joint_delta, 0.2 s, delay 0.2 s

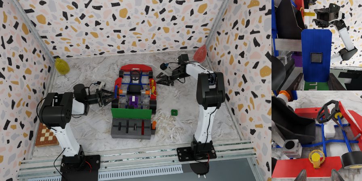R joints 0 121 87 -42 -61 -73, 427 -157 97, 12 87 -48, 99 -14 -2, 38. L joints -3 112 36 58 80 -76, 325 118 114, 11 -99 -4, 4 -4 100, 36. Camera -157 17 910, 54 -3 -84, -8 -100 -2

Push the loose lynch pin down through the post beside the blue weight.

R527506474574509544499 L500500500500500500489
